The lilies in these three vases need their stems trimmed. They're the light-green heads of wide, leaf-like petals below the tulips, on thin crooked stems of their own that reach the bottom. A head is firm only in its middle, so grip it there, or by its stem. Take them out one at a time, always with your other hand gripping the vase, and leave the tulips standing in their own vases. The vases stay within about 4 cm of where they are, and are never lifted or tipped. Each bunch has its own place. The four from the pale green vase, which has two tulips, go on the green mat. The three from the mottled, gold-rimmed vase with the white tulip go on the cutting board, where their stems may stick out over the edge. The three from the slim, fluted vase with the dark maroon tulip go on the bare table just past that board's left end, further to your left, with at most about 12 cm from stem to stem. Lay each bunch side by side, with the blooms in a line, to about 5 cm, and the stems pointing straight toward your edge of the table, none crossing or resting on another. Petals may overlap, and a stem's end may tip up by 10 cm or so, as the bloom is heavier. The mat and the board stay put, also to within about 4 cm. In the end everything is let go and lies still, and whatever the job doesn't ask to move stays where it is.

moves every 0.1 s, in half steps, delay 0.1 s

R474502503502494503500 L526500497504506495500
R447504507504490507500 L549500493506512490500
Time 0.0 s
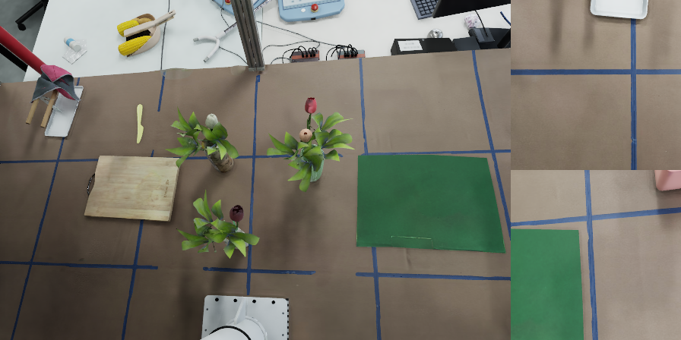C569 R670719313491600503599509494088 L241721337499600503600501499088

R407506511509480511500 L585500489512522484492
R377508514512474516500 L613500485515528478492
R341510516514468520500 L647500479520536470484
R316512519515462523500 L672500475523542467484
R295514519517458527500 L692500470525546463483
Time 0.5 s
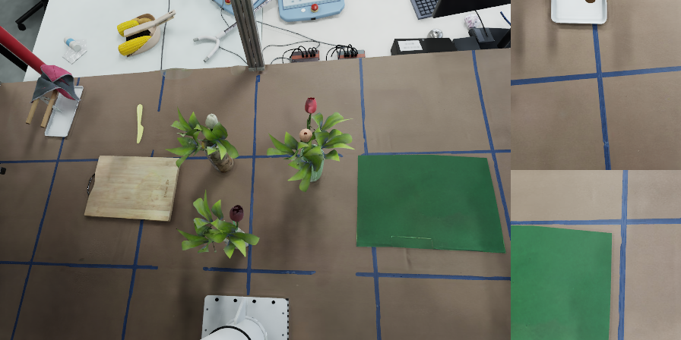C569 R654720315483598507598516506088 L256721335511599510598491485080

R282514520518454529500 L704498468528550459485
R274516515521454529500 L711498464528552459483
R272516507521454529500 L715496462528554457485
R272516495525454527500 L716494456528554457483
R273518483526456529500 L714492453527552455485
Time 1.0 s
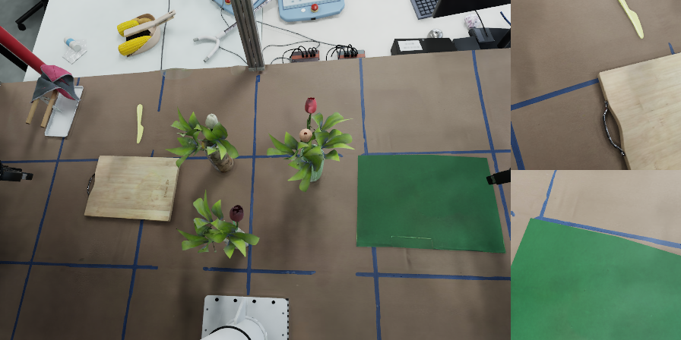C569 R621723319468594511591528531088 L287721331534592518587476458060

R275520468529458527500 L714490448527552455483
R278520457532460528500 L713488447527552455485
R279520446534462527500 L713486447526552453483
R279520438535462529500 L712484445526552453485
R277518435536462528500 L712482445526552453483
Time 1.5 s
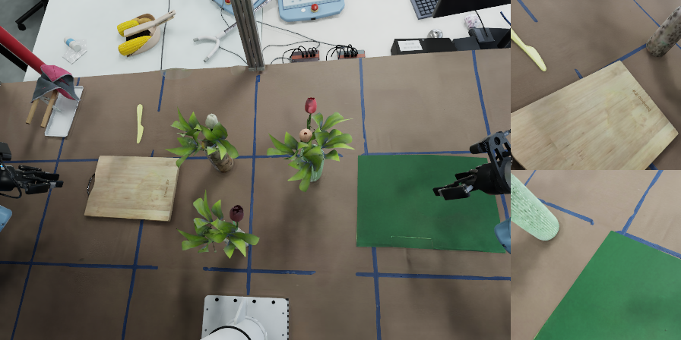C569 R588726314453586517578532555088 L319719324559578518566466433043

R278518432536462528500 L711482443526552453485
R277518430536464528500 L711482443525552451485
R279516429536464528500 L710482441527552450487
R280516427539464529500 L711484439528552448492
R280516424539464529500 L711484439529552445494
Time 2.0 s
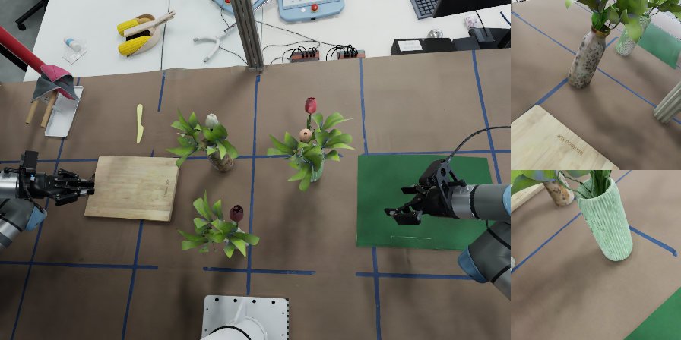C569 R555730304438575522561529574088 L351717316580559509535464414024

R279516422539464529500 L710484437529552445500
R283516420539466529500 L709486435529552442500
R282516418539466529500 L706486434529552442500
R284518418541466528500 L705488435529552442500
R286520418540468526500 L695492438527548446500
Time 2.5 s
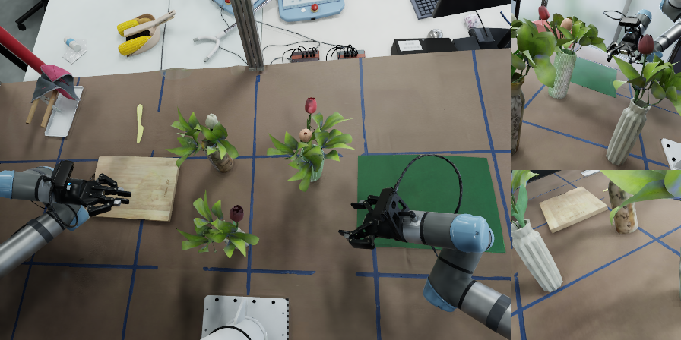C569 R522733293424560523542519589088 L382715307594533491501473404022

R289522419540468526500 L687496441525544451500
R299524425536470523500 L665502446519536460500
R309526433533472523500 L645506453516530468500
R328532448526478518500 L616510462511520475500
R344536459522482515500 L593514470507514484500
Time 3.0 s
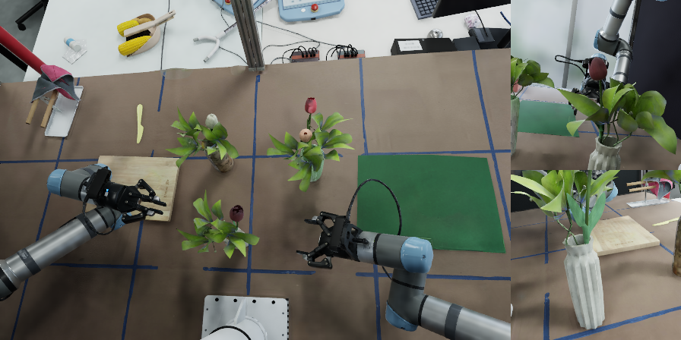C569 R492737282414546520525505597088 L407715299596514475477486404022

R372538476515488510500 L562512479504508491500
R393540489511492508500 L539508487502504495500
R418536498505496504500 L521504493
R435532502 L511502496
R455524502 L506500499
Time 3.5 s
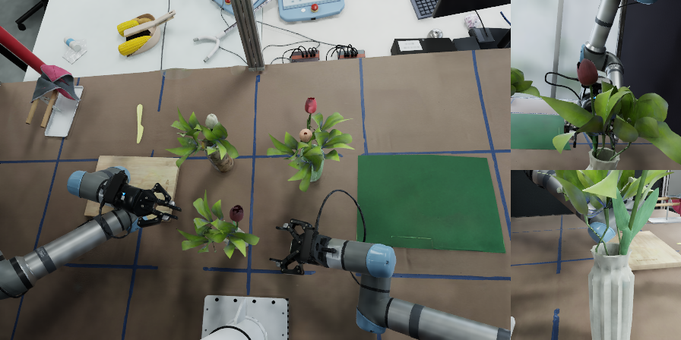C569 R475743279411541518520500598088 L415717297595511472473489404022

R471514502
R483508503
R491504500
R496502500
hold
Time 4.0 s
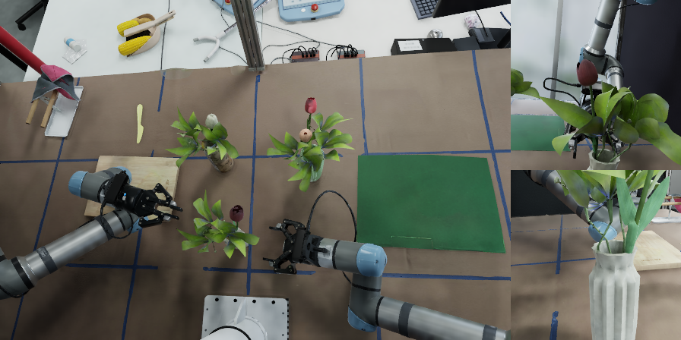C569 R472745279411541518520500598088 L415717297595510472473489404022

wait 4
R489504501 L503498496499498503500
R477510504 L506498494500496504500
R463518507 L512496489499492510500
R450524510 L514496485498488513500
R438532512 L520496479497486515500
R428536515 L524496477498484517500
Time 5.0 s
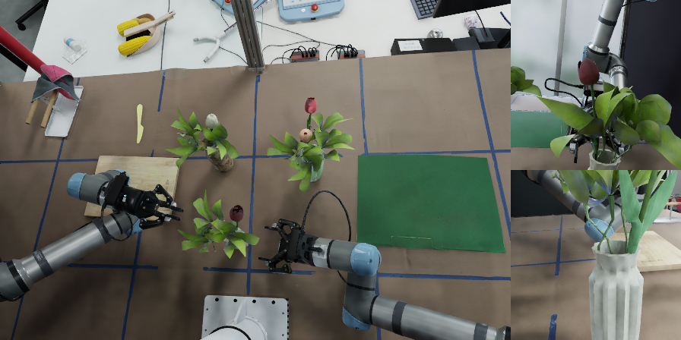C569 R467747280411541518520500598088 L417716295596514475477487404022

R424538515 L524496477498482517500
R421538515 L524496477498482517500
R424534515 L520496479497484515500
R428532515 L518496483496486514500
R436528513 L513496486497490511500
